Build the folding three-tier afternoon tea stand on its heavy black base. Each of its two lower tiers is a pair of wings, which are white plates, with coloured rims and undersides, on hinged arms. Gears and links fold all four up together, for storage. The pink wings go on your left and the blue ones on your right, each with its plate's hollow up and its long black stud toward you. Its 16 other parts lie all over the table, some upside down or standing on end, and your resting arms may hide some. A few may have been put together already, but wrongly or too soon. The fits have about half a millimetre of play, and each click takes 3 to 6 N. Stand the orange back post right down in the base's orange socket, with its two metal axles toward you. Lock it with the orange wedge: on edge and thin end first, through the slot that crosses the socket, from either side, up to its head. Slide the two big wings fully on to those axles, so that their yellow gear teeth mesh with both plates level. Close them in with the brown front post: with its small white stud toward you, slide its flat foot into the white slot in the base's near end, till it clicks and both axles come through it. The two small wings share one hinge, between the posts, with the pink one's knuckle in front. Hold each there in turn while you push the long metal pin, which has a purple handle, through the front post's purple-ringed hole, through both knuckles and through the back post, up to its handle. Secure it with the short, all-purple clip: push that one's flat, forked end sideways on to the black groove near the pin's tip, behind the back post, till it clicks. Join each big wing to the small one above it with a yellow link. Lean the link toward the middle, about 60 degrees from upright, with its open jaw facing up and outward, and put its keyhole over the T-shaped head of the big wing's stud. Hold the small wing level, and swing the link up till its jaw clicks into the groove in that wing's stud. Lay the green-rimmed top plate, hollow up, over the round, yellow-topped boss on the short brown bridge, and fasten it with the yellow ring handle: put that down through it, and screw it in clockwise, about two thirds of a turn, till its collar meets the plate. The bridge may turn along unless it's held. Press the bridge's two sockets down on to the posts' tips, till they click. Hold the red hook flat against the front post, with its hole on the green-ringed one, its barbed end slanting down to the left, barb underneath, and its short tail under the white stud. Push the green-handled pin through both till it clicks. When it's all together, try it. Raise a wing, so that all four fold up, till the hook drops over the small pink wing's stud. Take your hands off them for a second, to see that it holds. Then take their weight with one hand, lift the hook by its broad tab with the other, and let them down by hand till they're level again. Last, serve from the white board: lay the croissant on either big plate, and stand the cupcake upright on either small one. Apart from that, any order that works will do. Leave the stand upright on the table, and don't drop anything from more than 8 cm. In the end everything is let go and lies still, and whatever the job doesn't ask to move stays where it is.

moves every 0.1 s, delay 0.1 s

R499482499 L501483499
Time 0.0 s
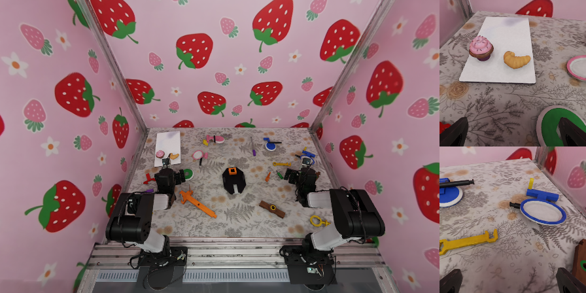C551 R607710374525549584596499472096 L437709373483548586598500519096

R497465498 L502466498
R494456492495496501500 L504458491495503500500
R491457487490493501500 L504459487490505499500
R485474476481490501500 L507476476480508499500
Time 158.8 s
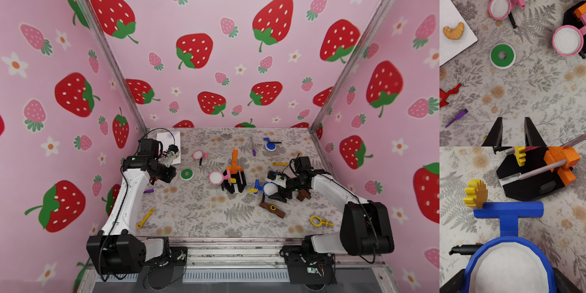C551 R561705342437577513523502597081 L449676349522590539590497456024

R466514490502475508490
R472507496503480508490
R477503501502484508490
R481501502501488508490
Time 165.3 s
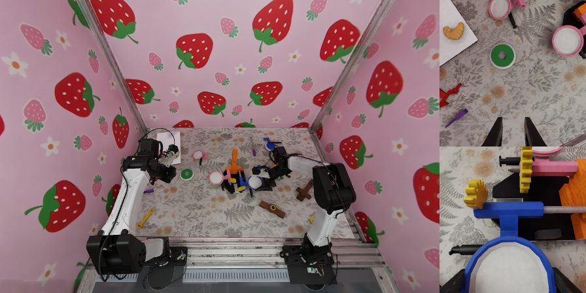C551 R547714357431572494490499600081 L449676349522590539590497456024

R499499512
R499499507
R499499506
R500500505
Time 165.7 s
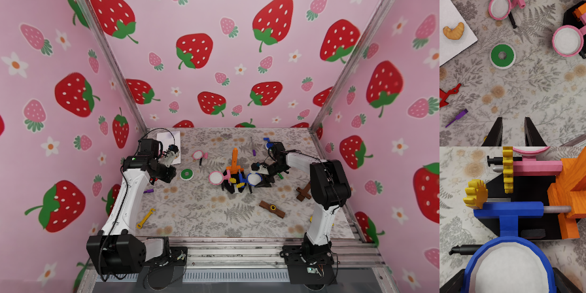C551 R546713362431572494491500600081 L449676349522590539590497456024

R499500507
R500500505
R500500505
R499500506
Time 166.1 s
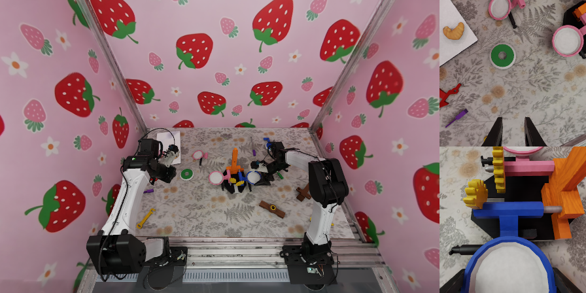C551 R546713364431572494491500600081 L449676349522590539590497456024

R499500506
R500500503
hold
hold
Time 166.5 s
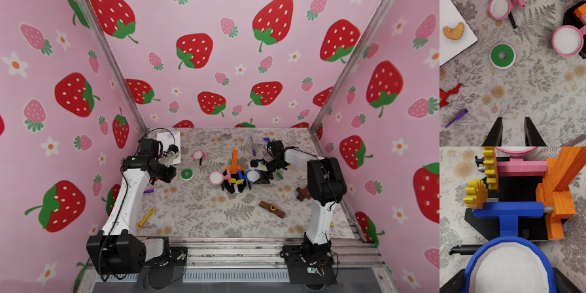C551 R546713366431572494491500600081 L449676349522590539590497456024

hold
R500500502
R499500505
R499500506
R499500506
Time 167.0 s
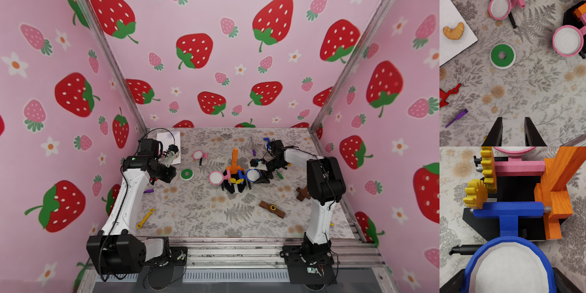C551 R545713367431572494490499600081 L449676349522590539590497456024

R499500506
R499500505
R499500503
hold
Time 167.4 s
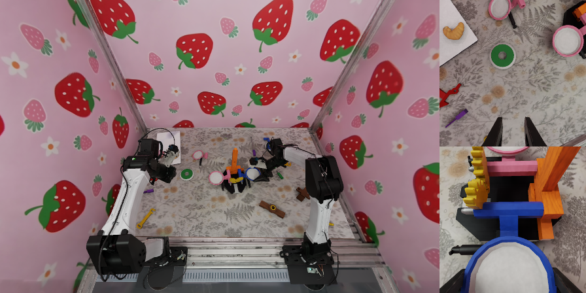C551 R545713369431572493490500600081 L449676349522590539590497456024

hold
hold
R500500500500500500516
R500500500500500500515
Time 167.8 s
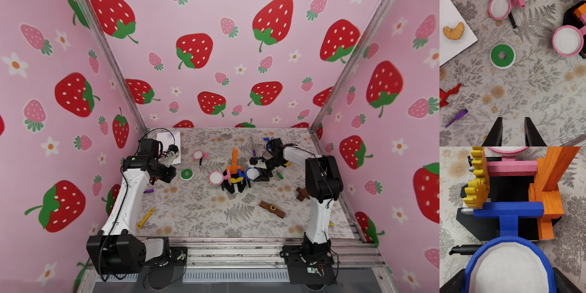C551 R545713369431572493490500600081 L449676349522590539590497456024

R500500500500500500514
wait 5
R504496499
R509491499
R514486500
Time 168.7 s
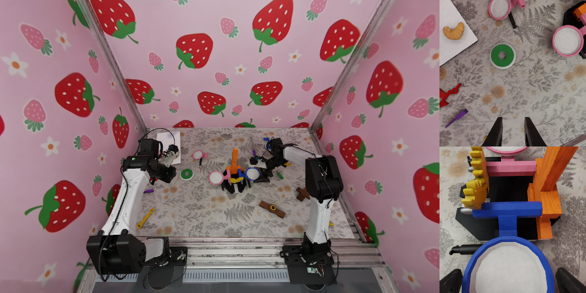C551 R546713370431572493490500600095 L449676349522590539590497456024

R516482500
R516480498
R516479496
R517480494497504499500
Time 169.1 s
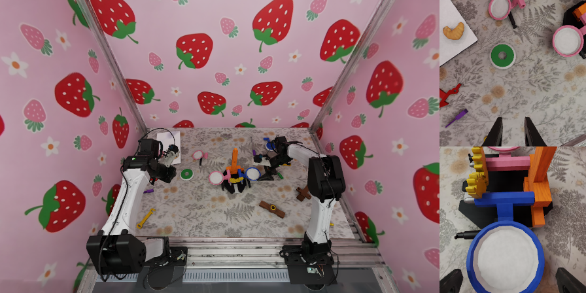C551 R551710371431572494491501600095 L449676349522590539590497456024

R518480492495509498500
R520480490492515496500
R522481488490519495500
R524487486487522493460
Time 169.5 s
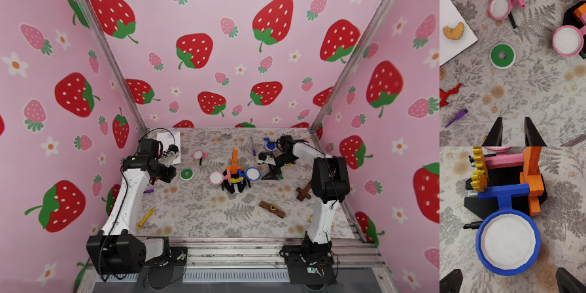C551 R556707370431573496500505600095 L449676349522590539590497456024

R526492485486523492460
R526495485485524492464
R525495486485524492484
R524495487486524492491
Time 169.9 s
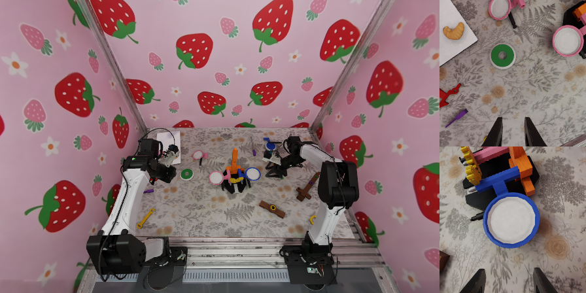C551 R563705367435576501522518596045 L449676349522590539590497456024

R524495487486524492500
R524496486486525492500
R524497486486525491500
R523498486486525491500
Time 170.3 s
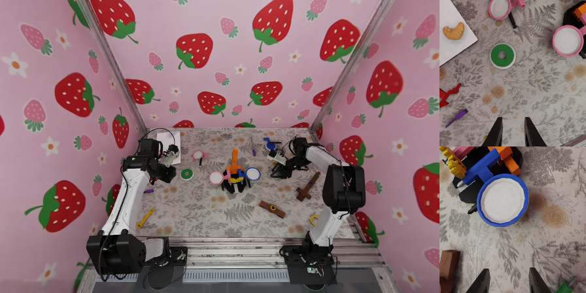C551 R570704365440580504544528585040 L449676349522590539590497456024

R523498486486525491500
R523499485486525492500
R524499485486525492500
R523499485486525492500
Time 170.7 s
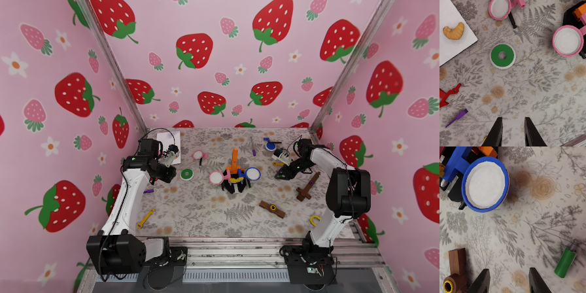C551 R576705362447585506564535568040 L449676349522590539590497456024

R523499485486525491500
R523499485486525491500
R523498484486525491500
R524499484486525491500
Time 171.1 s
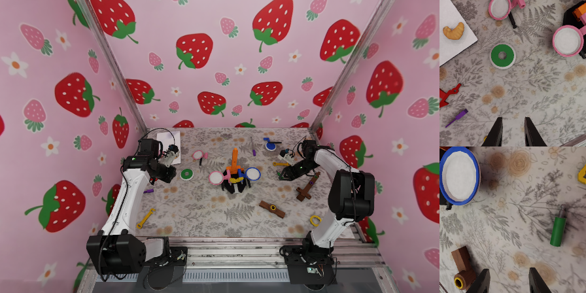C551 R582705360453588505579539547040 L449676349522590539590497456024

R524499483486525491500
R523499483486525491500
R523499483486525491500
R523498483486524491500
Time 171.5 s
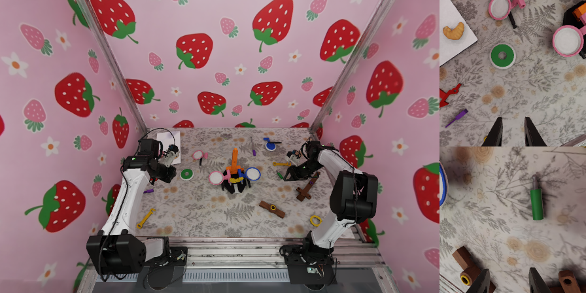C551 R588706357460592503590539521040 L449676349522590539590497456024

R523498483486524491500
R524497484486524490500
R523497485487524490500
R523497486487525490500
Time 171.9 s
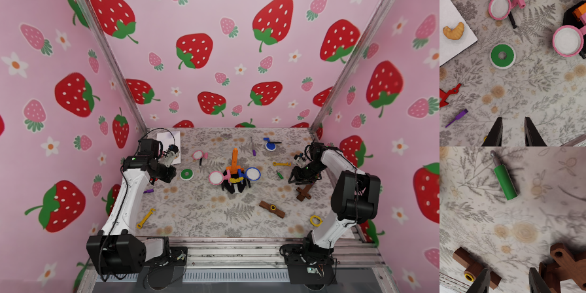C551 R594707353465594497594534495040 L449676349522590539590497456024

R523497487487525490500
R523498488487525490500
R523499488486524490500
R522502487485524490500
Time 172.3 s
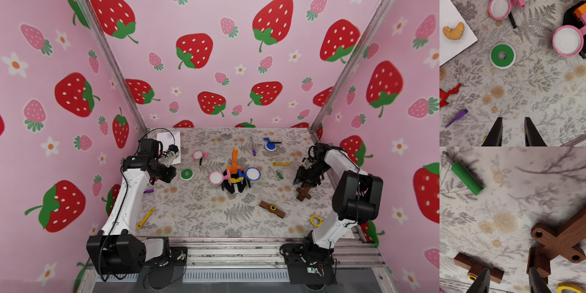C551 R599706350470595494591526469040 L449676349522590539590497456024

R520504486485523491500
R515503487488517492500
R513503488490515493500
R512502490491514493500
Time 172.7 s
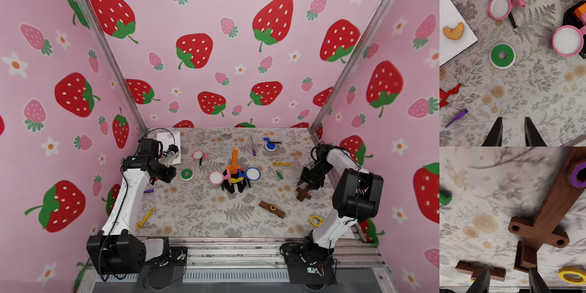C551 R604708348474596487584517449040 L449676349522590539590497456024

R513503490490514493500
R511502492492510494500
R510502492492510494500
R510502491492511493500
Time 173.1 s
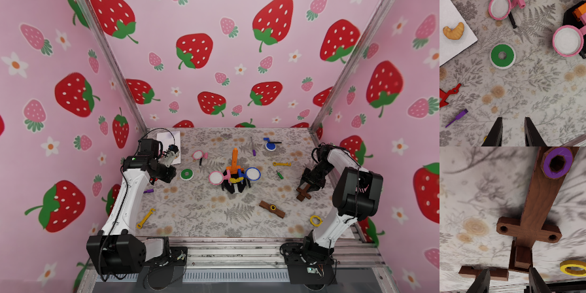C551 R606709347474595484578511438040 L449676349522590539590497456024

R511503490491513493500
R510502491493510494500
R508501492494506495500
R506499494496503495500
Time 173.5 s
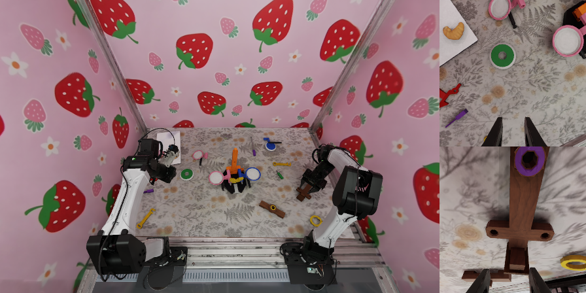C551 R607710346475595482572506430040 L449676349522590539590497456024

R505499494497502496500
R505499495497501496500
R505499495497500496500
R504499495498500497500
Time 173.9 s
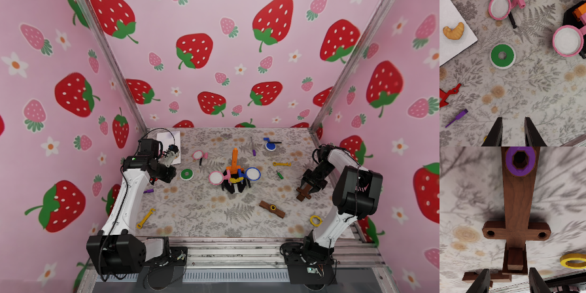C551 R608710345476595481570504429040 L449676349522590539590497456024

R503499497
R502499498
hold
hold
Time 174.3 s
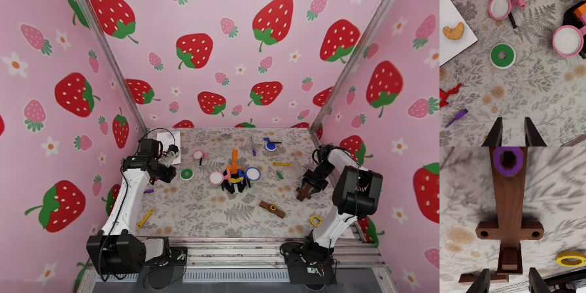C551 R608710344478595479570501429040 L449676349522590539590497456024

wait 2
R498505499
R497509499500500499500
R496511498
R496513498
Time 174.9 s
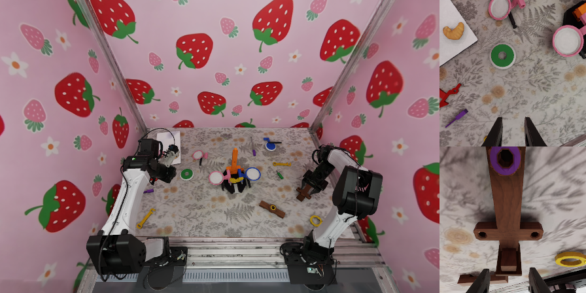C551 R608711344478595478570500429040 L449676349522590539590497456024

R497513499
R496513500
R496513500
R496513500
